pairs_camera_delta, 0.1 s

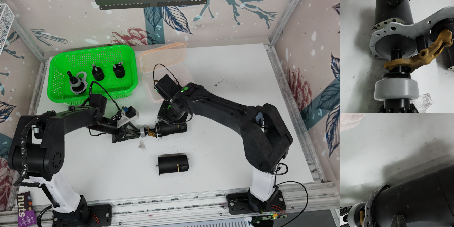R -11 29 847, -27 34 90, 90 41 11, 0. L -137 79 872, 82 29 50, 16 71 -68, 26. Camera 847, -1 -45 -89

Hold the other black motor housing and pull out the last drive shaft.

R: position x=+17 y=+17 z=+19 rotation rx=-2.5 ry=+4.9 rz=-2.1 | L: position x=-12 y=-2 z=-10 rotation rx=-0.2 ry=-0.2 rz=-0.1 grip=-26
